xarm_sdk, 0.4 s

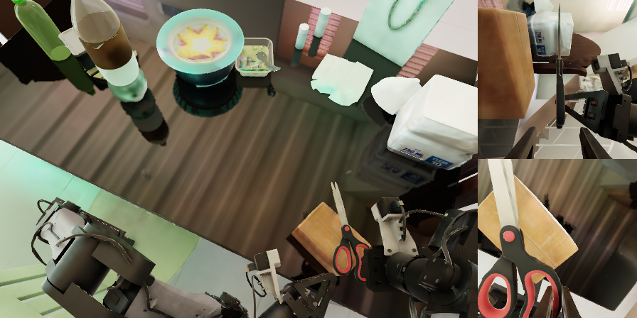R 195 -315 151, 22 12 -97, 44 -90 -1, 9. L 124 -246 142, 88 -47 0, 0 1 100, 45. Camera 54 -98 712, 37 17 -92, 42 -91 0
right.set_servo_cartesian([195.2, -315.3, 150.5, -179.3, -14.2, 25.8])
right.set_gripper_position(88)
left.set_servo_cartesian([124.5, -245.6, 141.7, 89.9, 0.3, 61.9])
left.set_gripper_position(412)

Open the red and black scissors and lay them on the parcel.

right.set_servo_cartesian([195.3, -314.9, 150.6, -179.2, -14.3, 25.9])
right.set_gripper_position(0)
left.set_servo_cartesian([127.0, -245.3, 139.6, 90.5, -1.2, 62.5])
left.set_gripper_position(402)
